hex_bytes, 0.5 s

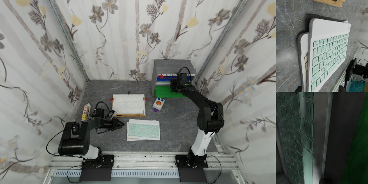R 295 702 649, -11 66 75, 10 75 -65, 0. L -108 818 332, 86 50 14, 50 -87 3, 39. Camera 878, 1 78 63, 100 -2 0

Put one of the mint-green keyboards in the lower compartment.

7A98B460E804809802FFF80A8077FE80780680A963
